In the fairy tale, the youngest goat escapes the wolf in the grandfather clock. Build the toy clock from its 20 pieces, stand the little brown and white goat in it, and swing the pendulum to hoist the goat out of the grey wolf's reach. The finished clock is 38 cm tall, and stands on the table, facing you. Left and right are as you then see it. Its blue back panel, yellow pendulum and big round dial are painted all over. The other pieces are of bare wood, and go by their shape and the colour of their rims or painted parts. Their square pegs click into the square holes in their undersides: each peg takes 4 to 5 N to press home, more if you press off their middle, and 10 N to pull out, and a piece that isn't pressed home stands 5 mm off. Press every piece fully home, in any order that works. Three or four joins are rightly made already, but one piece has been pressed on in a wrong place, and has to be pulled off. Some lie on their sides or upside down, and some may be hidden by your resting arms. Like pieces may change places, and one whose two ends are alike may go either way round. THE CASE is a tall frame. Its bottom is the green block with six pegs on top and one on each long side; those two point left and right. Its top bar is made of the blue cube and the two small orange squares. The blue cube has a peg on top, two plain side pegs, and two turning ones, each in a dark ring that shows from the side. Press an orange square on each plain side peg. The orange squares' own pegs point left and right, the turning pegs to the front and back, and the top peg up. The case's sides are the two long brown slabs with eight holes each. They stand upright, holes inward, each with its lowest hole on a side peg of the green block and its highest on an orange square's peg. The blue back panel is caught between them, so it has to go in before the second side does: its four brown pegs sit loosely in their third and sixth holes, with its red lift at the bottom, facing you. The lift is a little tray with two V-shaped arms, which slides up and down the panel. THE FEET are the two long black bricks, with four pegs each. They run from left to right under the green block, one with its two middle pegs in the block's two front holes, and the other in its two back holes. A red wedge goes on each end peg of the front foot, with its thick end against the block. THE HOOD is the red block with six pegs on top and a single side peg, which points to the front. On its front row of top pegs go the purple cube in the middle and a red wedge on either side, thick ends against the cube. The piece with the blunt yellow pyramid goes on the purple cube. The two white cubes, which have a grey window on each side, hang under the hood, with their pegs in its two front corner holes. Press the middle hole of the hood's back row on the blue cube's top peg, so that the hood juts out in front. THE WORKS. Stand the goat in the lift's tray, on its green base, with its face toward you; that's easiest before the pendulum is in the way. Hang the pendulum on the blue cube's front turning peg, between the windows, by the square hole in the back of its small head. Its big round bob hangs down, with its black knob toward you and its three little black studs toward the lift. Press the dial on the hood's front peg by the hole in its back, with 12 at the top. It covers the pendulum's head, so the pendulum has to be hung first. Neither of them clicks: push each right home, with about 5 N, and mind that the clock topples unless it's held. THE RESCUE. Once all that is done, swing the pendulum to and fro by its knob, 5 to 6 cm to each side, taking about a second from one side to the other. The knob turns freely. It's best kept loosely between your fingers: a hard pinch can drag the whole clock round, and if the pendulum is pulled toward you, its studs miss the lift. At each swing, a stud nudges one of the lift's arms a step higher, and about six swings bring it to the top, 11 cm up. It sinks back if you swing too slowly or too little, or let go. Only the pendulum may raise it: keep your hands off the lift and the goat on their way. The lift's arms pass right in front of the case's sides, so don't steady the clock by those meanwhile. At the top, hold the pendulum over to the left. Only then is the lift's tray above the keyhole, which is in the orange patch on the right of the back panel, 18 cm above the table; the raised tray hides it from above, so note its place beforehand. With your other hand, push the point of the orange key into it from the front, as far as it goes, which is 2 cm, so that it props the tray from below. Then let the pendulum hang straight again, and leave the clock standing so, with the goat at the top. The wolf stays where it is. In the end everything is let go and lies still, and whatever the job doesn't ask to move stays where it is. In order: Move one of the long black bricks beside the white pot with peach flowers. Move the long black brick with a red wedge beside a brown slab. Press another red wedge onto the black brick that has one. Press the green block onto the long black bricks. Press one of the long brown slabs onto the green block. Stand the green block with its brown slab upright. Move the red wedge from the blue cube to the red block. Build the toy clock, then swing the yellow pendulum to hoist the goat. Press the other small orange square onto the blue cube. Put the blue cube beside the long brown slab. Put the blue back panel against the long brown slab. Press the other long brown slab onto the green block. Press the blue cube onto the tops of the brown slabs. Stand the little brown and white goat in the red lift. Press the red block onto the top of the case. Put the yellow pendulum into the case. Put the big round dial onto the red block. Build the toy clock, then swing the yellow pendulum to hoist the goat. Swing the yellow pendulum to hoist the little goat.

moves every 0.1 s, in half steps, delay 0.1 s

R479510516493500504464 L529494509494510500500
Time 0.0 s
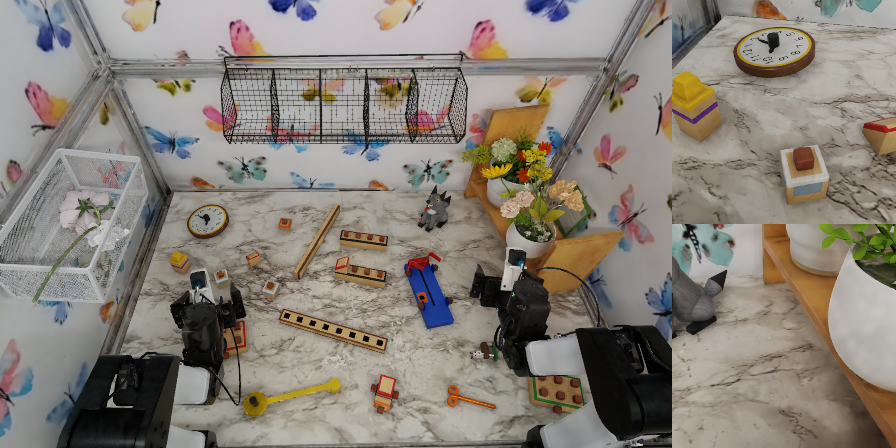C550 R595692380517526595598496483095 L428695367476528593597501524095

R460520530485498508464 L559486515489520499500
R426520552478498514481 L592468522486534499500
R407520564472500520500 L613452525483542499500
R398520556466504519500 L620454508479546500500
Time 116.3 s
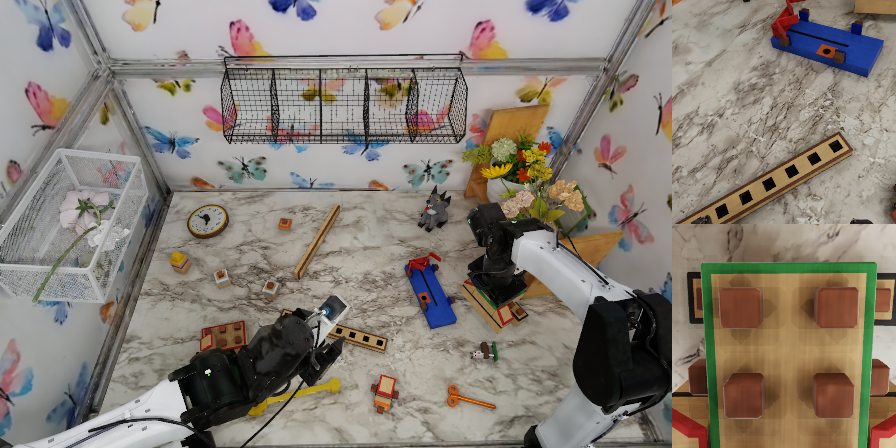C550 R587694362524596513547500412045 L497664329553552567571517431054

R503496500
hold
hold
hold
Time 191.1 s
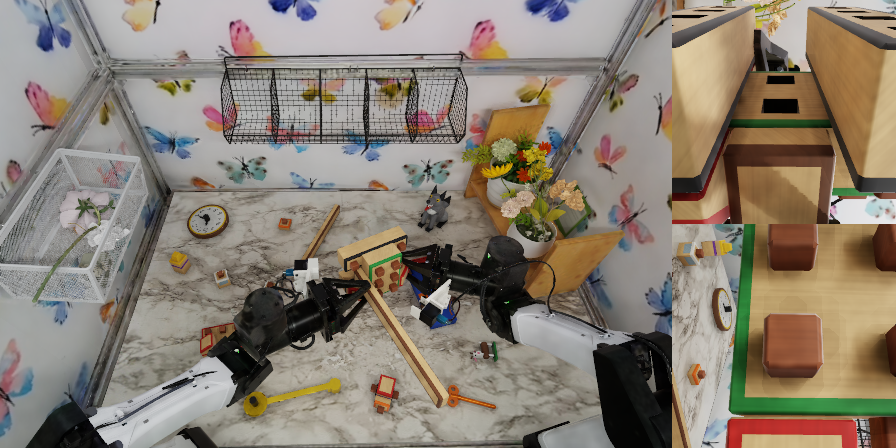C550 R528660362406504532498400508032 L513652340589500545495401510031

R457496434506464500490 L515500487500510500490
R457496434504464502490 L515500487500510500490
R457496434504464502490 L515500487500510500490
R457496434504464502490 L515500487500510500490
R468498449503472500490 L510500491500508500490
R474498459503478500490 L506500495500506500490
R479498468503482500490 L504500496500504500490
R482498473503486500490 L503500497
R486500478500488500490 L501500499500502500490
R488500484500492500490 L500500500
R492500488500494500490 L499500501500500500490
R496500493500496500490 L497500503
R499500499500500500490 L496500504
R501500501500502500490 L496500504500498500490
L496500504
L497500503
L496500504
L496500501
L496500501
L496500501
L496500501
L496502501
L496502501
L496502501
L496502501
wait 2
L497502500500500500520
L499502499500500500520
L499502499500500500515
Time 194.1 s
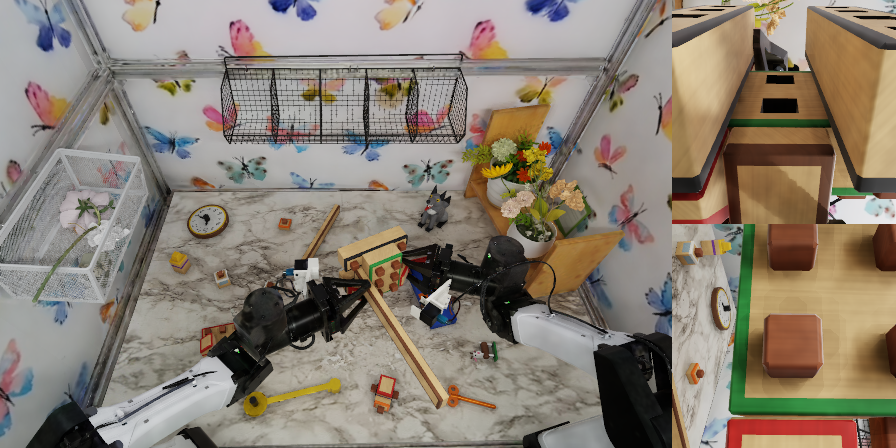C550 R528660362406504533498400507032 L513652340590500545495401510042

L499504499
R499504499 L497506500
R499504499 L497506500
R499504499 L499506499
R499504499 L499508499
R499504499 L499506499
R499504499 L497506500
L478516485
L459524469
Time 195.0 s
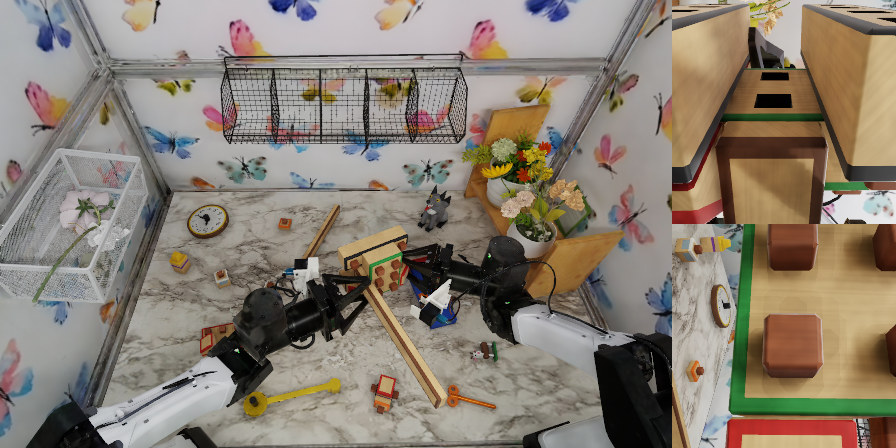C550 R528660362406504534498400508032 L513651340590499545494401509049

L441532461
L437538462495500507500
L458540483500494518500
L479546500507488529500
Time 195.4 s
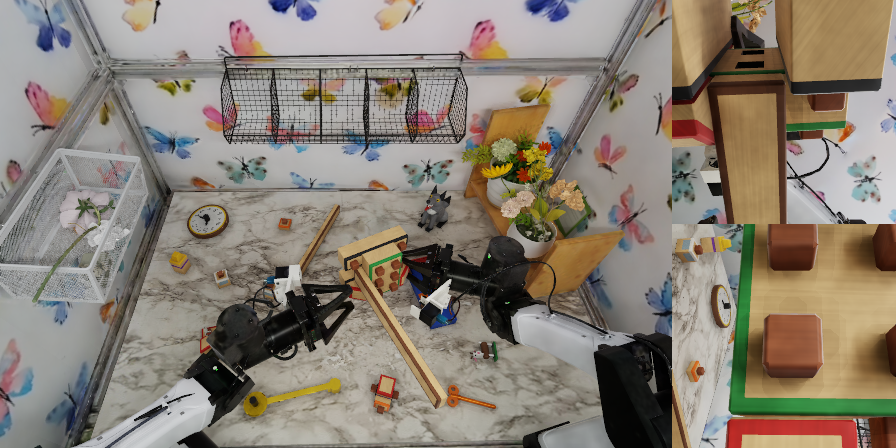C550 R528660362406504534498400508032 L504649334589494546491400504049

L492552512520480546500
L490548519532474557500
L485540516543472563500
L478534514550470568500
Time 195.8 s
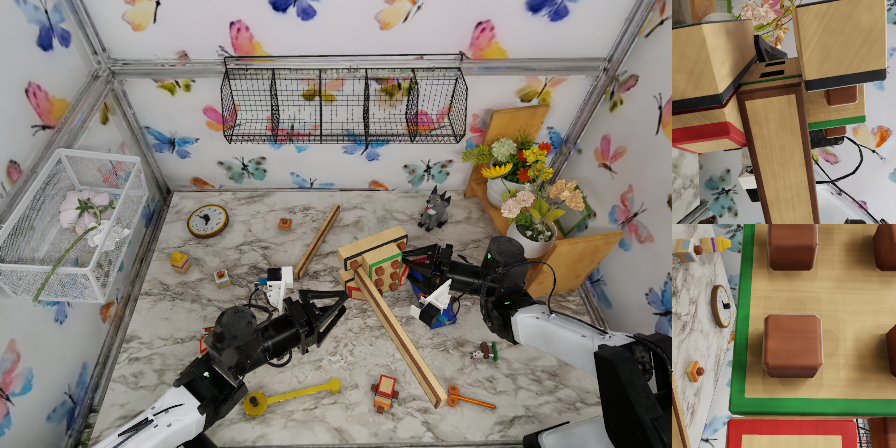C550 R528660362406504533498400507032 L502652334585503552508401492049

L474538510553472571500
L473540508551476575500
L470538505552480577500
L470532503554482578500
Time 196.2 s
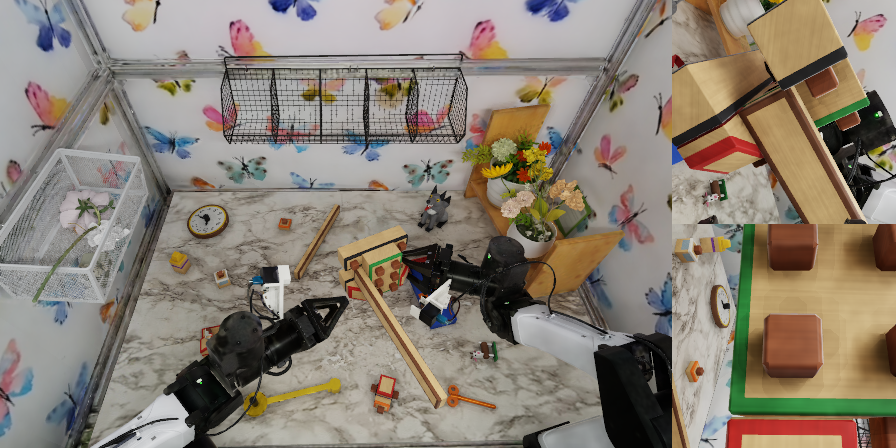C550 R528660362406504533498400507032 L500652334578510562537412469049

L469532498554486578500
L466530498552488580500
L462530496551488581500
L461526495549490582500
